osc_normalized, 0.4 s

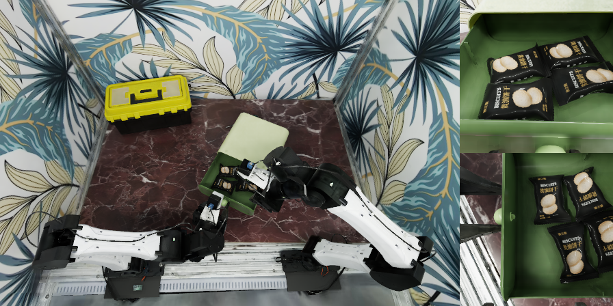R 153 -103 289, 26 47 -84, 88 -47 0, 49. L 153 7 190, 85 -40 -34, -43 -90 -1, 44. Camera -111 -10 962, 50 -2 -86, -3 -100 1

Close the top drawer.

[-0.068, -0.114, 0.057, 0.127, -0.060, -0.004, -0.11, 0.256, -0.132, 0.005, 0.002, -0.003, -0.006, 0.01]
